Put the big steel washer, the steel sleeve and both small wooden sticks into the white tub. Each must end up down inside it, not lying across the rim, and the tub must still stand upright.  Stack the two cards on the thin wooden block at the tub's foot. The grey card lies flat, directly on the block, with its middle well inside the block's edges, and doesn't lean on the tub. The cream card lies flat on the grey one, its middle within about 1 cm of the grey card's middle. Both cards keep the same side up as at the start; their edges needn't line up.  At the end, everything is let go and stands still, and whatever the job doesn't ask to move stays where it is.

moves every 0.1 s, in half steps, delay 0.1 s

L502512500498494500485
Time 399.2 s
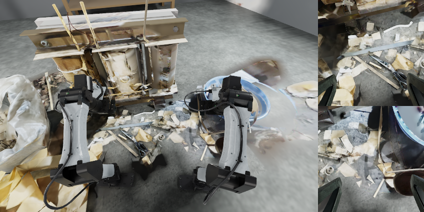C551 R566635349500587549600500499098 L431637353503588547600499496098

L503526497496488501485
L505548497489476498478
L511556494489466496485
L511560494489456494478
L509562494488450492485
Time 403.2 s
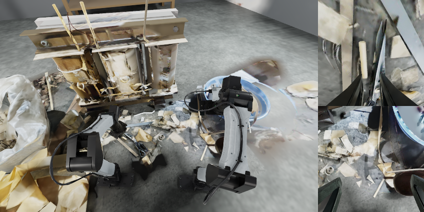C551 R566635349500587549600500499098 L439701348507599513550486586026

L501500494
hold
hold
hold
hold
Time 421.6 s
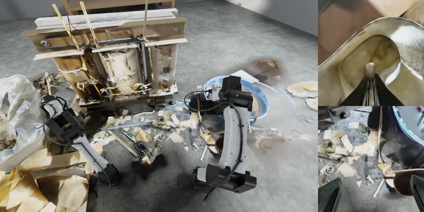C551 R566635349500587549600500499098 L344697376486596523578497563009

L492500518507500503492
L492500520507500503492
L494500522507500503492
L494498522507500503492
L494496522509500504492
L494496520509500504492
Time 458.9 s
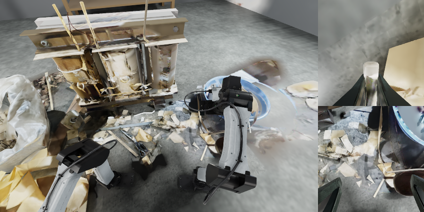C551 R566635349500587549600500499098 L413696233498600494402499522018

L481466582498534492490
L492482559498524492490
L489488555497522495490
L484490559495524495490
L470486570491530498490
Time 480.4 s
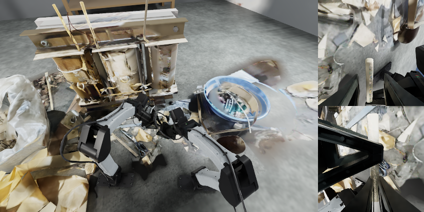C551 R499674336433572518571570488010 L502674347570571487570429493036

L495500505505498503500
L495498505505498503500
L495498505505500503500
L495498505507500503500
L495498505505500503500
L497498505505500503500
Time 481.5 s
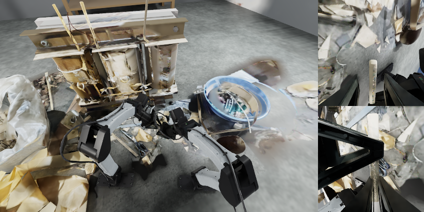C551 R499674336433572518571570488010 L502675348568572488572431493036

L500492500504500499464
L500492500502500500464
L500492500502500500486
L498496502500498500493
L500496502502498500493
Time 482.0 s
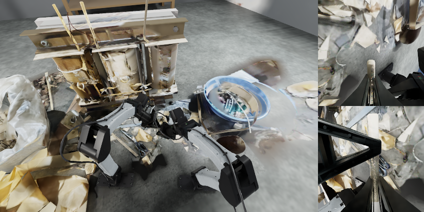C551 R499674336433572518571570489010 L502675348569572488571430492008

L500496502502498500493
R502502500500500500531 L500496502
R502502500500502500531
R502502500500502498523
hold
R502504500
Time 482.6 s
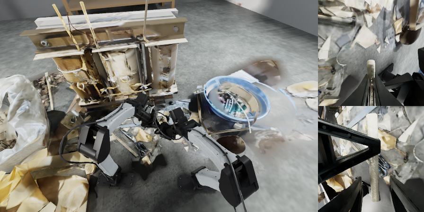C551 R499674336432571519571570489040 L501674348568572489572431492008

R502504500
R513494495
R525484491
R540466485
R552452483
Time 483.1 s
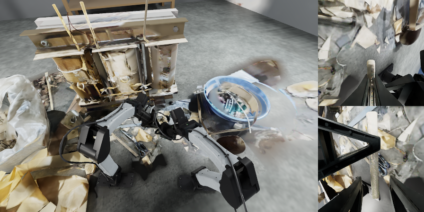C551 R500672335433571520571570488040 L502674348568572489572431492008

R557446480 L484488499500500500493
R557448471494492499500 L465478499502498502493
R546462466492490500500 L438476497507496505493
R537474463490490500500 L415478494512496508493
R519490465490488500500 L401486488513496512493
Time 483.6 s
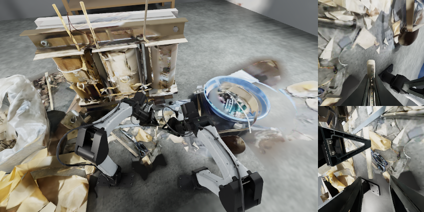C551 R510661335434571524571570488040 L498671349569572494571431490008

R511496473492490502500 L396498483511498514493
R502500479495492503500 L395510477510498516493
R501500485495494503500 L397518475508500517493
R501498487495494503500 L398518473508500517493
R502500489495496503500 L400514474508500517493
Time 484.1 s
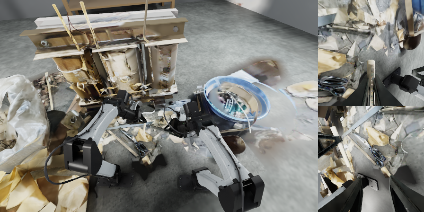C551 R512660333434572521571569488040 L479665351566574509575435484008

R500500492 L401508478508500517493
R499500496 L404504481510500516493
L432508480505502513493
L435502481507502513493
L429496484509502512493
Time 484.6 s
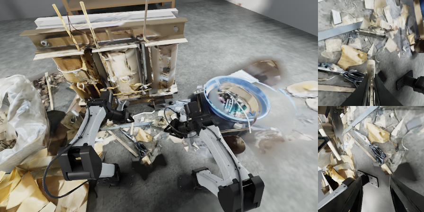C551 R512660331432571518571570488040 L462663351560577520580443481008

L410494488509496514493
L406492489511496514493
L408496489509498514493
L410500488507500513493
L412498488507500513493
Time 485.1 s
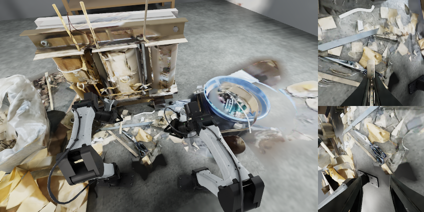C551 R512659331432571518570570488040 L445660352552579533585451481008

L412500490504498511493
L413504494504498507493
L414504498503496505493
L418504499505498503493
L421502502507498505493
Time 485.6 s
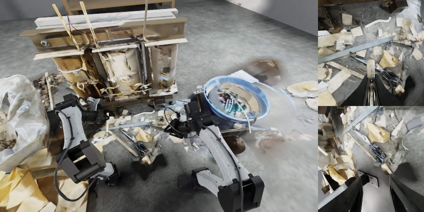C551 R512660331432571518570570488040 L426657353542579545591462482008

L421502504507496505493
L420500509509496504493
L440504509507498503493
L435504512507496503493
L429504513509496502493
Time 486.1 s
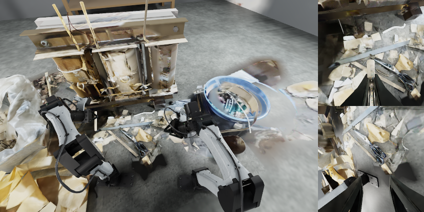C551 R512660331432571518571570488040 L410654354533579552594470485008

L410500517511492504493
L404502518511490504493
L407502522511490506493
L407502524509490506493
L405506524508488507493
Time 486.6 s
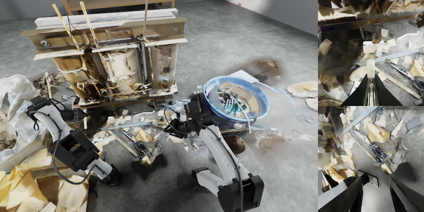C551 R512660331432571518571570488040 L394652357524577560597477491008

L401510523506486507493
L398514522504484507493
L423516514501488504493
L422518517501486504493
L416518520501482504493
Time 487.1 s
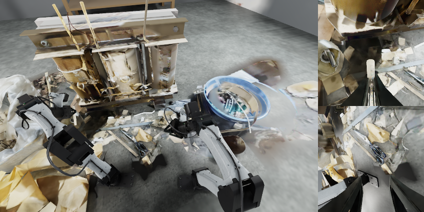C551 R512660331432571518571570488040 L379650361513574565599485497008

L400518529501476506493
L393522535499474506493
L397524544497474507493
L400526550497472507493
L403532555495470507493
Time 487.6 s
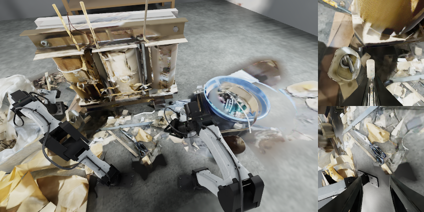C551 R512660331432571518571570488040 L366649367503573568599491506008

L406538557493470506493
L413550563489470506493
L417562563487470505493
L427584552484472503493
L433598543484474501493
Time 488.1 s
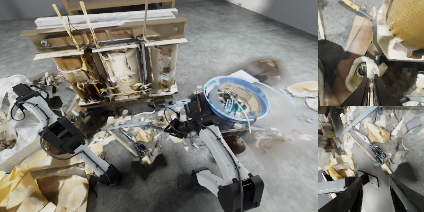C551 R512660331432571518571570488040 L350652378487574566597498523008

L450612527481480498493
L461618517481484496493
L471614508483488495493
L478624505480492494493
L482630504480494494493
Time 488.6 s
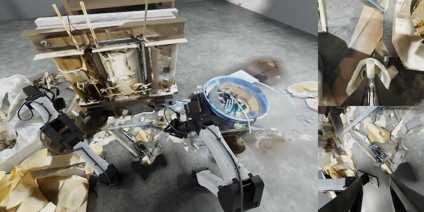C551 R512660331432571518571570488040 L345664382481579558595500531008

L484616503484496493493
L488610502485496495493
L488598501487496497493
L488594501487496497493
L490592500487496495493
